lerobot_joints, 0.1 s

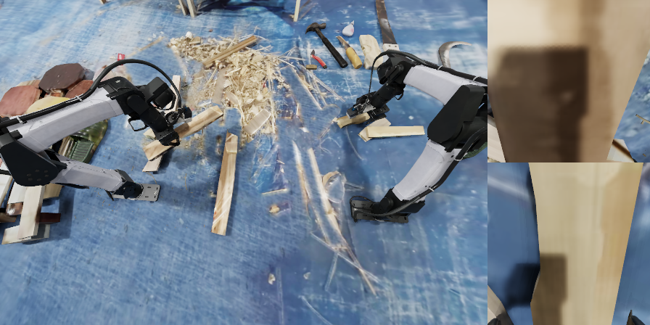R joints 2 124 96 -61 0 -111, 417 -475 36, 2 0 -100, 91 41 2, 77. L joints -37 87 70 -71 4 15, 205 320 132, 0 -8 -100, -79 -61 5, 63. Camera -80 -6 716, 32 7 -94, 9 -100 -4
{"right_j1.pos": 2.3, "right_j2.pos": 124.1, "right_j3.pos": 96.4, "right_j4.pos": -61.5, "right_j5.pos": 0.5, "right_j6.pos": -111.5, "right_grip.pos": 84, "left_j1.pos": -37.4, "left_j2.pos": 86.5, "left_j3.pos": 70.1, "left_j4.pos": -71.2, "left_j5.pos": 4.0, "left_j6.pos": 14.8, "left_grip.pos": 69}

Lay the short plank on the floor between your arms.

{"right_j1.pos": 2.3, "right_j2.pos": 126.9, "right_j3.pos": 96.8, "right_j4.pos": -60.5, "right_j5.pos": 0.1, "right_j6.pos": -111.0, "right_grip.pos": 85, "left_j1.pos": -43.5, "left_j2.pos": 87.3, "left_j3.pos": 68.6, "left_j4.pos": -70.3, "left_j5.pos": 2.8, "left_j6.pos": -0.4, "left_grip.pos": 26}
